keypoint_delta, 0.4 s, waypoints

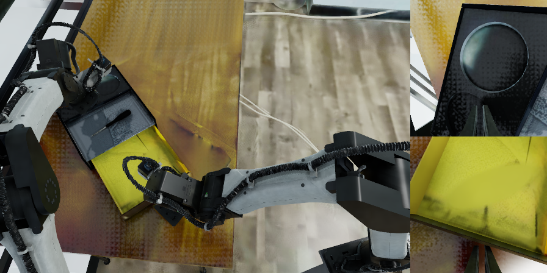R -97 687 241, -47 80 36, 61 0 79, 7. L -328 642 516, -7 83 56, 74 42 -53, 7. Camera 723, 0 86 51, 100 0 0

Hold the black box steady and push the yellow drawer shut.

R468502557508504504504504496 L499522494493507486499512482
